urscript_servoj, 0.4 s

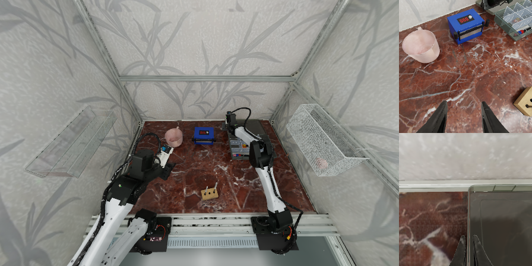R joints 15 154 129 -17 11 10, 668 -162 27, 76 1 -65, 0 -100 -1, 7. L joints -16 45 49 -44 11 10, 238 201 224, 66 -39 -64, -51 -86 -1, 39. Camera -45 55 798, 63 1 -77, 0 -100 -1
servoj([0.2575, 2.6833, 2.2491, -0.2894, 0.1866, 0.1719]) # right
rq_move(235) # right
servoj([-0.2834, 0.7785, 0.8480, -0.7672, 0.1958, 0.1736]) # left
rq_move(146) # left

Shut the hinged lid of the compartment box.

servoj([0.2583, 2.6795, 2.2396, -0.2763, 0.1941, 0.1768]) # right
rq_move(255) # right
rq_move(144) # left
